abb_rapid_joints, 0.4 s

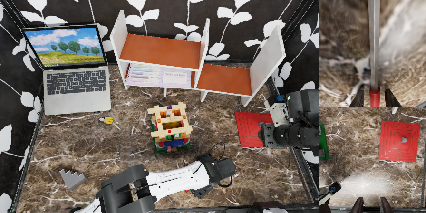R joints 1 66 78 -80 0 1, 230 -297 249, 37 1 -93, 1 -100 0, 24. L joints -73 129 97 -61 0 -19, 122 -93 17, -1 3 -100, -81 -58 -1, 30. Camera 22 40 818, 49 -2 -87, -3 -100 1
T_ROB_R: MoveAbsJ [1.2,65.9,77.6,-80.0,-0.5,0.7], vmax, fine, tool0;
T_ROB_R: g_MoveTo 24.1;
T_ROB_L: MoveAbsJ [-73.5,128.9,96.8,-60.7,-0.1,-18.7], vmax, fine, tool0;
T_ROB_L: g_MoveTo 29.7;

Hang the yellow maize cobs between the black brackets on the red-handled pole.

T_ROB_R: g_MoveTo 25.0;
T_ROB_L: MoveAbsJ [-73.5,129.3,96.5,-59.5,-0.3,-18.7], vmax, fine, tool0;
T_ROB_L: g_MoveTo 28.5;
